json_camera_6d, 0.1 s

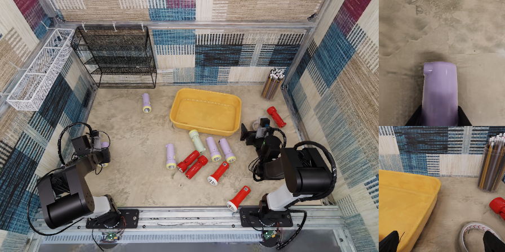R 291 -3 936, -9 -74 67, 100 -6 6, 93. L -404 130 966, -7 -5 100, 99 -12 7, 36. Camera 892, -1 -56 -83
{"right": {"position": [0.291, -0.003, 0.936], "rotation": [0.008, -0.674, -0.738, 0.996, -0.058, 0.064], "gripper": 0.093}, "left": {"position": [-0.404, 0.130, 0.966], "rotation": [-0.113, -0.992, -0.056, 0.991, -0.117, 0.069], "gripper": 0.036}}

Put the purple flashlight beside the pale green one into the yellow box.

{"right": {"position": [0.291, -0.003, 0.936], "rotation": [0.008, -0.674, -0.739, 0.996, -0.058, 0.064], "gripper": 0.093}, "left": {"position": [-0.401, 0.139, 0.970], "rotation": [-0.122, -0.992, -0.040, 0.989, -0.125, 0.075], "gripper": 0.000}}
